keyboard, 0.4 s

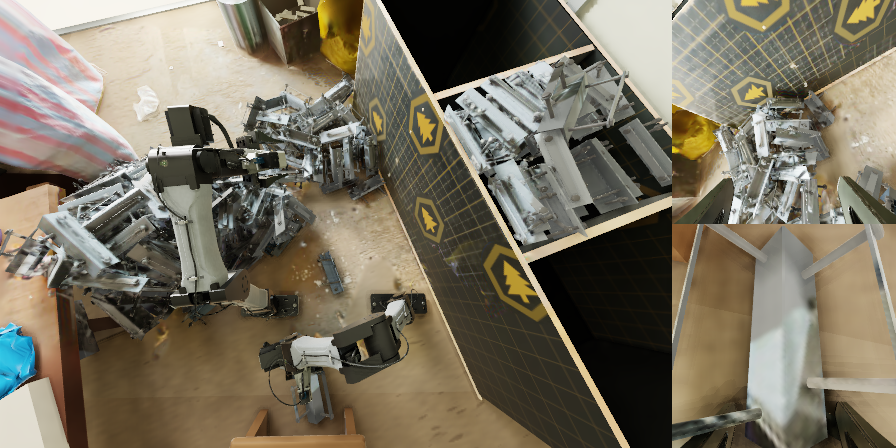R -84 873 -283, 14 75 -65, -97 -2 -23, 71. L -126 495 293, 78 51 38, 7 52 -85, 73. Camera 887, 1 97 26, 100 -1 0

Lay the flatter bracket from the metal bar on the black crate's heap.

R> x56
